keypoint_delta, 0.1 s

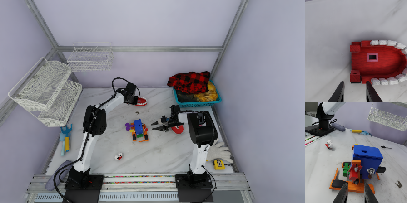R 9 778 403, -97 17 -15, -19 -24 95, 24. L -150 828 652, 8 87 48, 98 0 -17, 32. Camera 883, 0 79 62, 100 -1 0

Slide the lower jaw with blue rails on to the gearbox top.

R500500500499499504501501496 L500510506506498501497499503
